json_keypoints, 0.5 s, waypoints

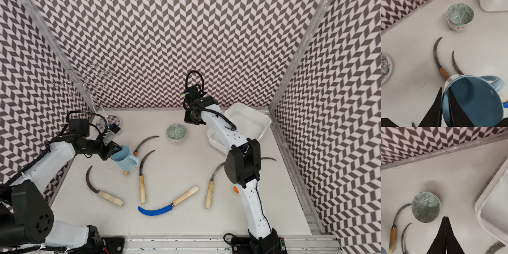R 519 -68 159, 48 11 -87, -7 -98 -17, 0. L 366 278 144, 44 -45 -78, -69 -72 2, 11. Camera -42 -57 798, 63 1 -78, 0 -100 -1
{"right": {"points": [461.2, -81.0, 263.5, 520.1, -58.0, 161.0, 518.6, -77.7, 157.7]}, "left": {"points": [312.9, 332.1, 236.6, 355.6, 267.3, 143.8, 377.0, 289.7, 143.2]}}

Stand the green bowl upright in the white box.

{"right": {"points": [456.9, -72.9, 240.2, 513.4, -24.7, 141.4, 513.8, -83.1, 131.0]}, "left": {"points": [312.5, 331.1, 234.7, 358.6, 270.1, 141.7, 372.4, 284.5, 141.2]}}
